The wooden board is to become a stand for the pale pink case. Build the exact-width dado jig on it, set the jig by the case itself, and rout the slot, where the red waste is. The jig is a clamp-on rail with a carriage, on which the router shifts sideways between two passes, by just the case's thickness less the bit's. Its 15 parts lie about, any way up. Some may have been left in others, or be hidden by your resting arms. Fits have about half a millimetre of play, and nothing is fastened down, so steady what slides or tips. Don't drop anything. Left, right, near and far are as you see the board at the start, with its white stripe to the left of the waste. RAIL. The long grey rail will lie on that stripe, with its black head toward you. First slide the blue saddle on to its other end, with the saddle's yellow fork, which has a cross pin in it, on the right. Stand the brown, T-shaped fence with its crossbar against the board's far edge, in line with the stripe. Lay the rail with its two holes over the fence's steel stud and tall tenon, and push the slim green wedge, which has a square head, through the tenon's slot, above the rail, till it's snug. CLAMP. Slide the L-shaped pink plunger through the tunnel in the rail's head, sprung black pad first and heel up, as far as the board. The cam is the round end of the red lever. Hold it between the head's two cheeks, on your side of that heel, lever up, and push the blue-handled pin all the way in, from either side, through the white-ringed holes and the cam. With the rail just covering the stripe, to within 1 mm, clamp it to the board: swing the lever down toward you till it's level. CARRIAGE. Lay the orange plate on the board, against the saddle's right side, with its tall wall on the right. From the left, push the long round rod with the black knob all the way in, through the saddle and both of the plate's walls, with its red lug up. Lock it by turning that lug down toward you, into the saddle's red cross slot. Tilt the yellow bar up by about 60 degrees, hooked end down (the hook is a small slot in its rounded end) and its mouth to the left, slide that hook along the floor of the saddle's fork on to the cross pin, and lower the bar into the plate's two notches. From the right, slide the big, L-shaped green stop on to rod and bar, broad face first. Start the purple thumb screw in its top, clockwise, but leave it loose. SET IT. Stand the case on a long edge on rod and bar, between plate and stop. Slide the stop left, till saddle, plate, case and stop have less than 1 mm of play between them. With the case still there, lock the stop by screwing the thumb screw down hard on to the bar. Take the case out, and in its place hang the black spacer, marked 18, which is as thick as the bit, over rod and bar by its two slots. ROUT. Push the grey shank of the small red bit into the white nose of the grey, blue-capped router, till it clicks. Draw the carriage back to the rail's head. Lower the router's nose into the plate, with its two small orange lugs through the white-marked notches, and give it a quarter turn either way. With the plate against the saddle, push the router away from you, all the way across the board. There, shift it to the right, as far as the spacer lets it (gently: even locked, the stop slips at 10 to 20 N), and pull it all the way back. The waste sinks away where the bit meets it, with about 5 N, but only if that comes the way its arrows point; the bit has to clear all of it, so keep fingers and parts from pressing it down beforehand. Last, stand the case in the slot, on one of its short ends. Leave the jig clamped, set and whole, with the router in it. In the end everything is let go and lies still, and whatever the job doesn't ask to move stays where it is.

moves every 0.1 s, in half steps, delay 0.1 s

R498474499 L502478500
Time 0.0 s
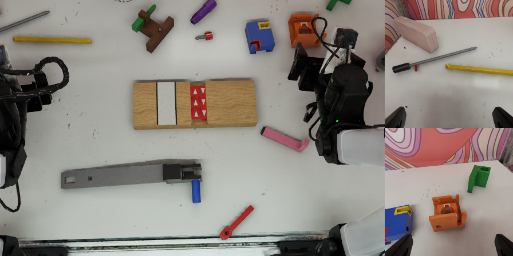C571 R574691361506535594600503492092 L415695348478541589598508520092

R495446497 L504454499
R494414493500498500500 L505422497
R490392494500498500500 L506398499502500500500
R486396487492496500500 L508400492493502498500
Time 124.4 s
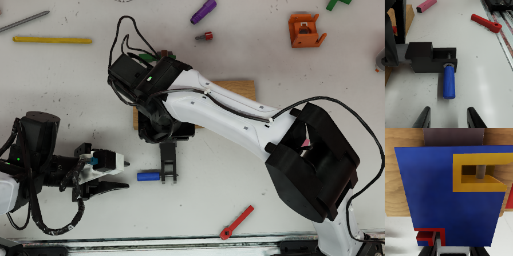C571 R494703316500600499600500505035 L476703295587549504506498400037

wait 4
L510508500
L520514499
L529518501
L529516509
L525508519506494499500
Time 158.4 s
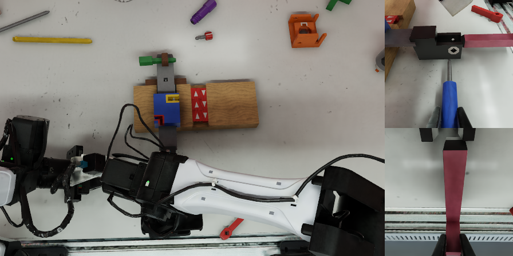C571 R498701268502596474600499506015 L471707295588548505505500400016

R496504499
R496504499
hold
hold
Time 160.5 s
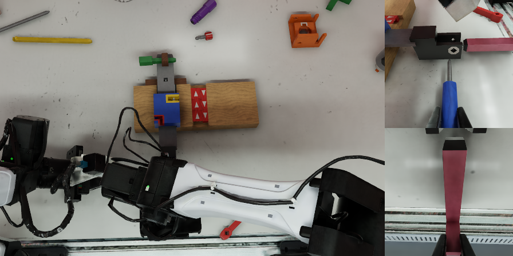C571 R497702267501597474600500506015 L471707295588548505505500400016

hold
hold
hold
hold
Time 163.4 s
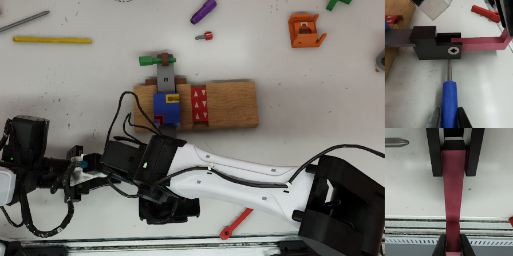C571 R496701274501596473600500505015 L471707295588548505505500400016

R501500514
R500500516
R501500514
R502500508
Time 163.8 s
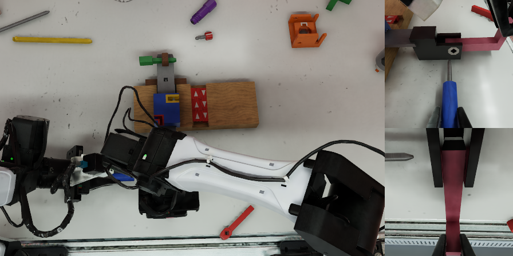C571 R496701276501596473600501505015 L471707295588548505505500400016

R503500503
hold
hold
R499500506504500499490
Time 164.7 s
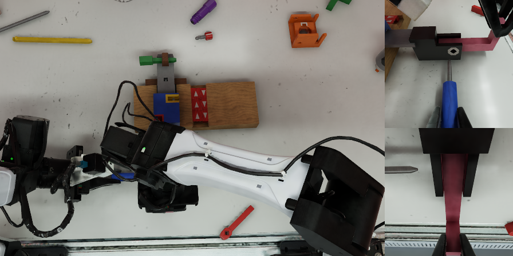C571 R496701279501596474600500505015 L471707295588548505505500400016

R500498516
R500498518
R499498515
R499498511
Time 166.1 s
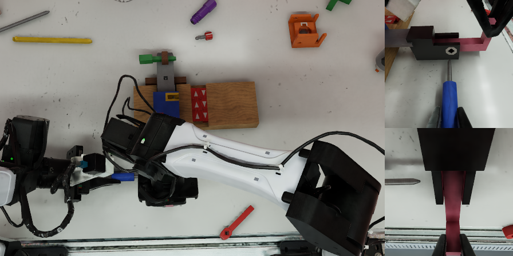C571 R496701281501597474600500505015 L471707295588548505505500400016

R497500530
R499500529
R500500527
R501498522
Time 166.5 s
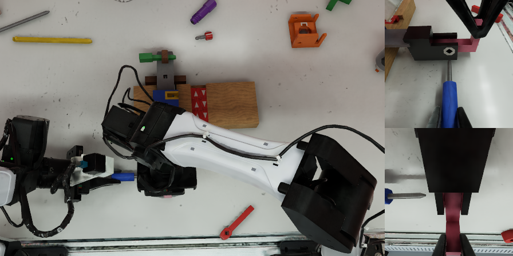C571 R495701285500597474600501504015 L471707295588548505505500400016

R501498514
R501498512
R501500512
R500500516
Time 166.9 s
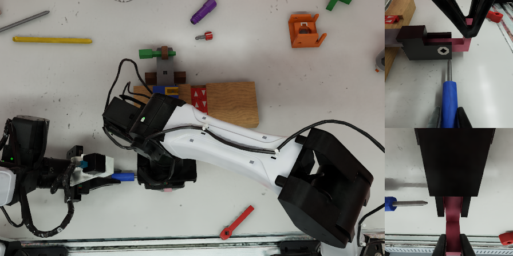C571 R495701289501597474600501505015 L471707295588548505505500400016

R498500519
R499498515
R499498506
hold
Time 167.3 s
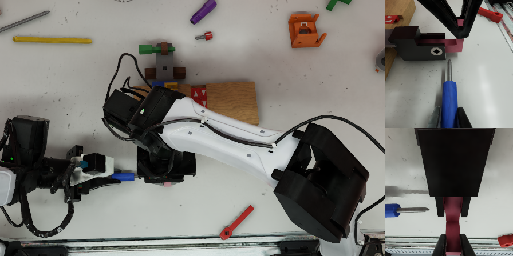C571 R495701291501597474600501504015 L471707295588548505505500400016

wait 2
R501500489
R502500481500498500490
R504500472
R509500469
R507498469
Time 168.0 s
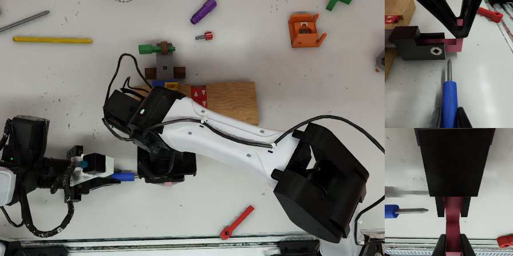C571 R495701291502597475600500505015 L471707295588548505505500400016

R506494466497500503490
R507492463
R508492459
R510492456
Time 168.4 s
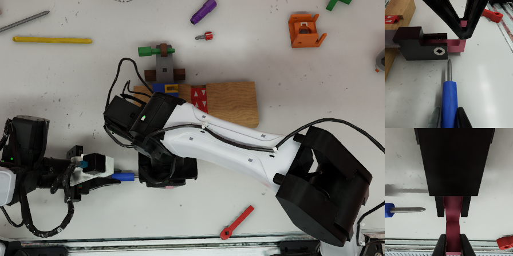C571 R496702290502597476600500506015 L471707295588548505505500400016

R507496463
R507498469
R506498476
R504498476
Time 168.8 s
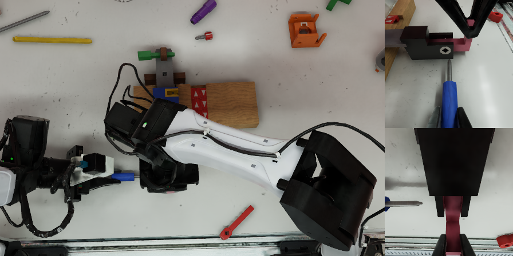C571 R496702288502597476600500507015 L471707295588548505505500400016

R504498476
R504498476
R504498476
R505498478
R504498484
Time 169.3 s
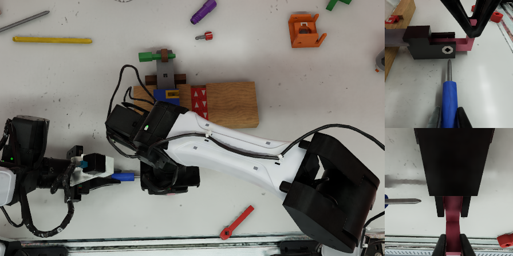C571 R496702287501597476600500506015 L471707295588548505505500400016

R501498489
R502498493
R502498493
R502498493
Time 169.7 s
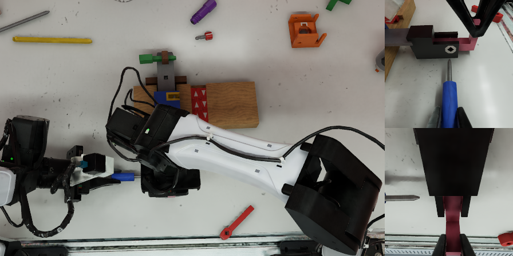C571 R497702286501597476600500506015 L471707295588548505505500400016

R502498493
R501498498
R500500502
R501500504
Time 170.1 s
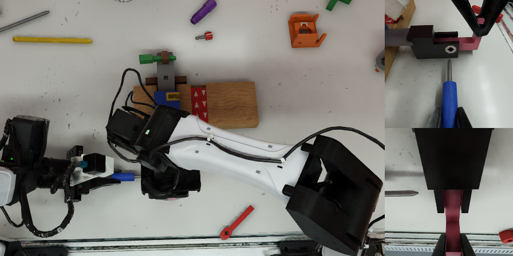C571 R497702284501597474600501505015 L471707295588548505505500400016

R501500504
R501500504
R501500504
R501500504
R501500504
R501500504
R501500512
R501500520
R500500527
R499500529
R495502530
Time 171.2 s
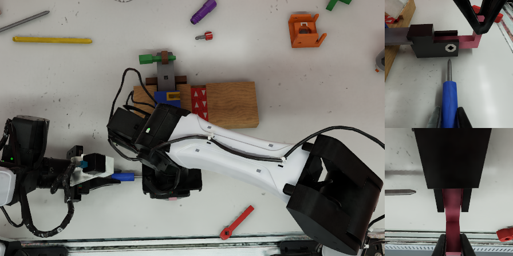C571 R497701284501596473600500506015 L471707295588548505505500400016

R489504531
R490506533
R488506536
R488506534
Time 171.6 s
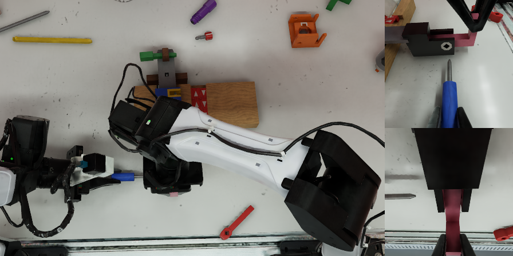C571 R498701287502596472600500506015 L471707295588548505505500400016

R488506528
R489506523
R489506521
R489506521
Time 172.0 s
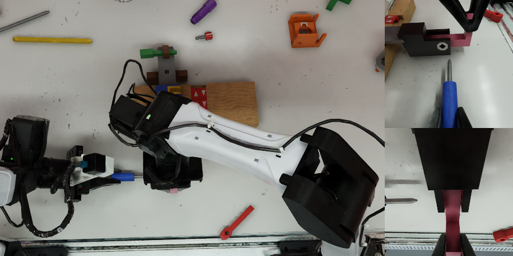C571 R498701288502596472600500506015 L471707295588548505505500400016

R489506521
R490506519
R493504514
R494502510
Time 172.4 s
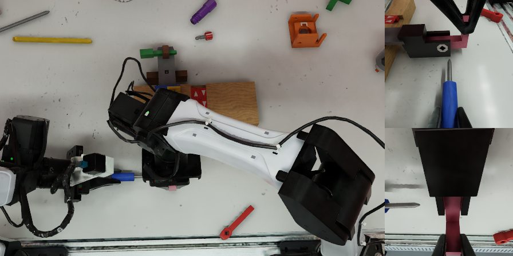C571 R497701289502596472600500506015 L471707295588548505505500400016

R495502505
R497502503
hold
hold
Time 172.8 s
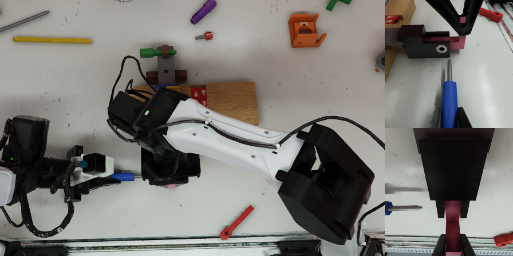C571 R497701290501596474600501506015 L471707295588548505505500400016

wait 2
R498500492
R497500486
R497500480
R501500477
R503500470
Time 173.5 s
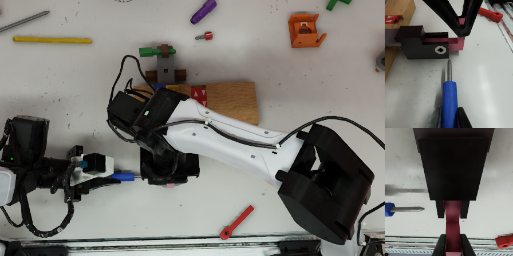C571 R496702291500597475600501505015 L471707295588548505505500400016

R504498466
R506496466
R506498468
R505502470
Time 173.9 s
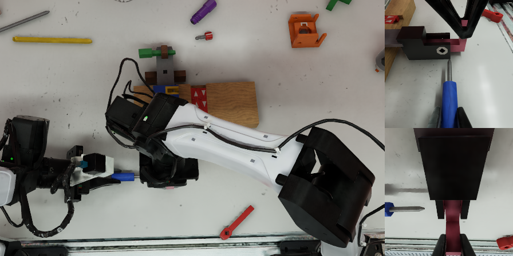C571 R496702290501597476600501506015 L471707295588548505505500400016

R506502474
R506502474
R506502474
R506502474
R506502474
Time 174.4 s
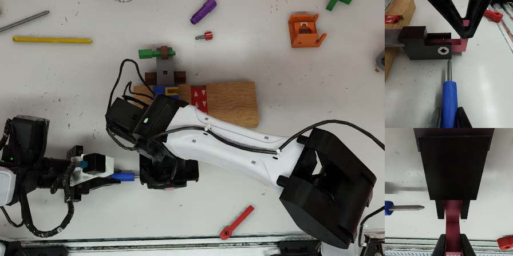C571 R496702289500597477600501506015 L471707295588548505505500400016

R506502476495498497490
R505502480495498497490
R505502488
R506502492
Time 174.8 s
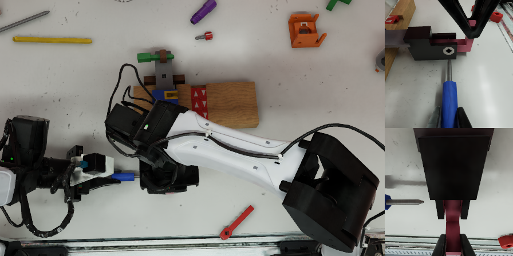C571 R496702287500597477600501506015 L471707295588548505505500400016

R504502493
R505502495
R505502495
R505502495
R505502495
R505500495
R505500495
R505502495
R505500495
R505500495
R504500501
R506502509495502497490
R506500509
R505500513
R504502517
R502502524
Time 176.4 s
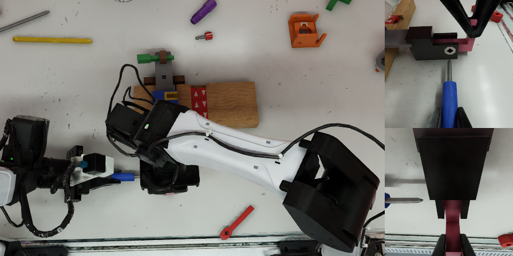C571 R496702287500597475600501506015 L471707295588548505505500400016

R501502531
R502504533
R501506531
R501508531506500499490
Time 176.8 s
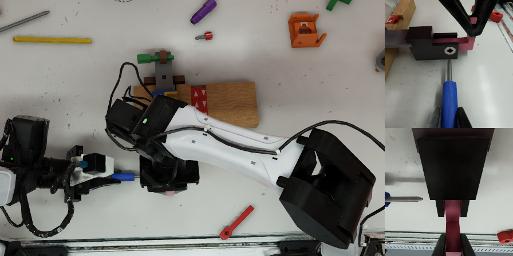C571 R496701287501596472600501506015 L471707295588548505505500400016

R501508531508500498490
R501508531508500498490
R501508531508500498490
R501508529508502498490
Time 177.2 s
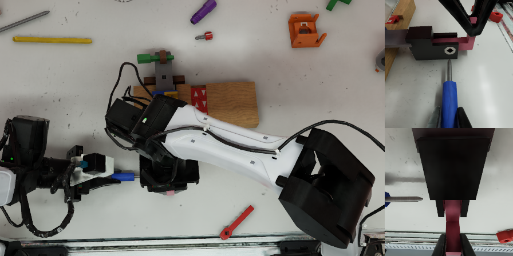C571 R496701287501596472600501507015 L471707295588548505505500400016

R498506527506502501490
R497506523508502500490
R497506521509502502490
R497506519509502502490
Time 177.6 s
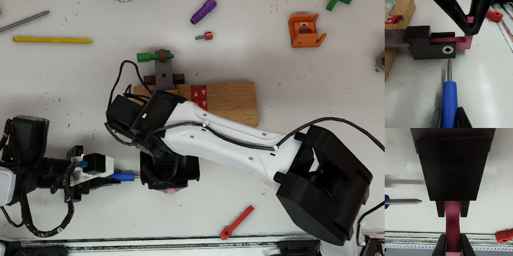C571 R496701288502596470600500507015 L471707295588548505505500400016

R496506517508502500490
R496506517508502500490
R498506515508500500490
R497506511506500501490
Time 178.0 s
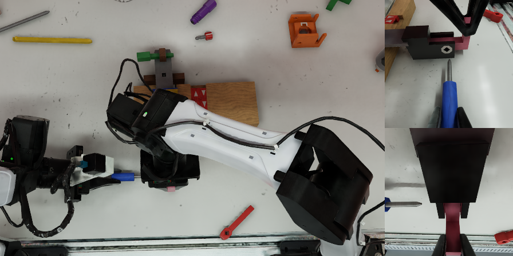C571 R496701289501596472600500506015 L471707295588548505505500400016

R497502503
hold
hold
hold
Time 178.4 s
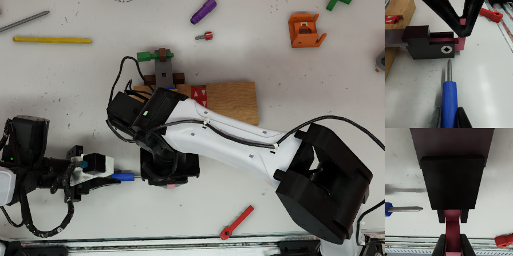C571 R496702290501596473600500506015 L471707295588548505505500400016

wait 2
R499498494
R498496490
R499496486
R498496482
R499496478
R502496475
R502496475
R502496475
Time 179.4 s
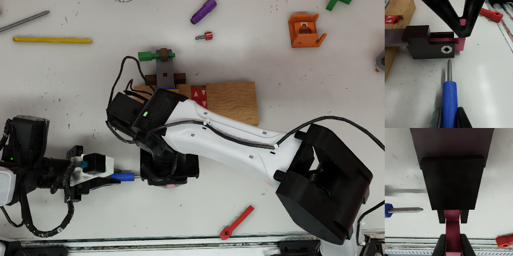C571 R496702290501597474600500505015 L471707295588548505505500400016

R502496475
R503496477
R502496475
R502496475498494500490
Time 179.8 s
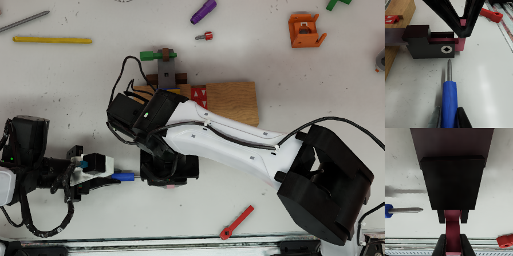C571 R496702290501597475600500504015 L471707295588548505505500400016

R503496477498494500490
R503496477498494500490
R502496475498494500490
R502496475498494500490
R504496474498494500490
R504496474498494500490
R504496474498494500490
R503496477498494500490
R503496477496494501490
R503496481496494501490
R503498487
R504498491498496500490
R503498495
R502500501
hold
R500500498498494500490
hold
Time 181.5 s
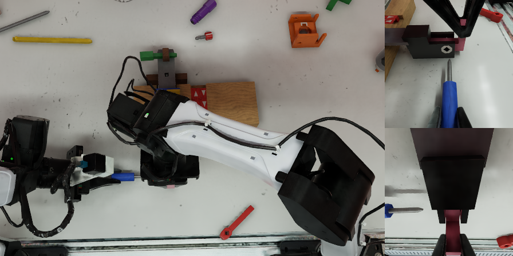C571 R496702290501597475600500504015 L471707295588548505505500400016

hold
hold
hold
R500500498498496500514
R500500498498496500513
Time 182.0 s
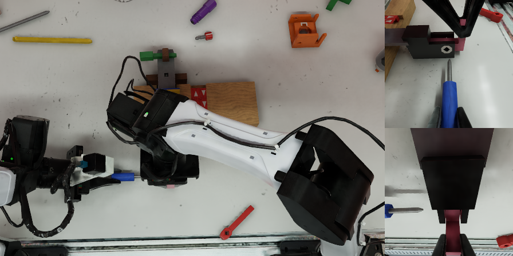C571 R496702290501597474600500504016 L471707295588548505505500400016

R500500498498496500511
R500486490495496503500
R499482488497498505500
R499482488497498505500
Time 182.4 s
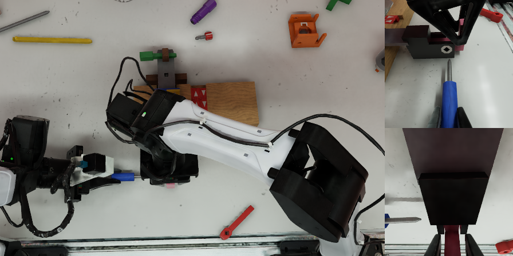C571 R496704292503597476600499505027 L471707295588548505505500400016

R498484484505498505500
R497486480514498505500
R498486482526500506500
R494488485534502506500
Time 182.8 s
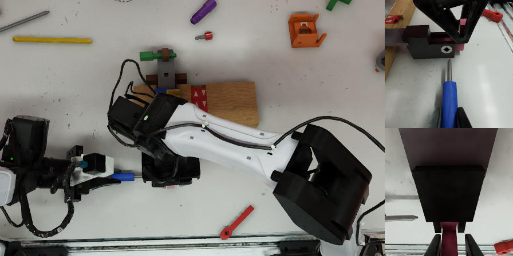C571 R497704290503597478600498507027 L471707295588548505505500400016

R492490492543504508500
R491492498549508508500
R490492500556508509500
R488492503558510510500
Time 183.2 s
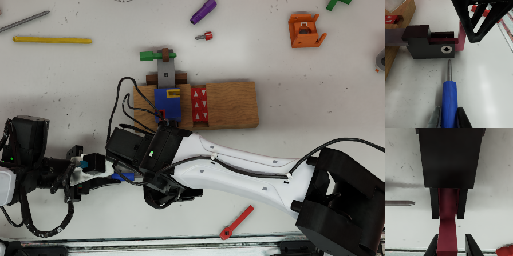C571 R498704287503600493600498510027 L471707295588548505505500400016

R487490505559510512500
R490488509561512512500
R490486509561512514500
R490486509561512514500
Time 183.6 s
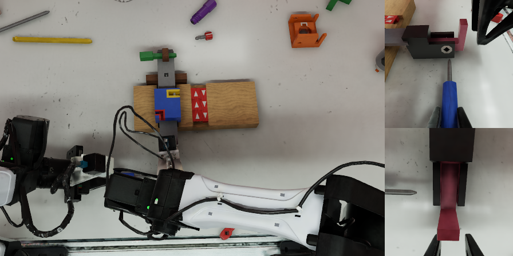C571 R498705284502598522599496510027 L471707295588548505505500400016

R489484513547512515500
R490480519530512515500
R491480521520510514500
R493482514513508511500
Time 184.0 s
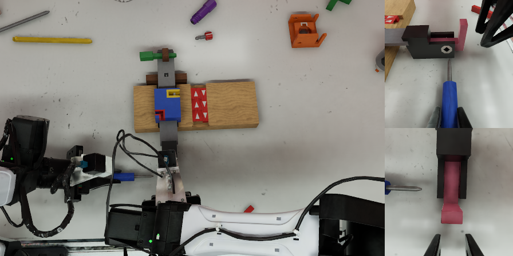C571 R497705283500592540600496509027 L471707295588548505505500400016

R496484509508506508500
R498486509506506509500
R498488507506504507500
R499492502503504503500
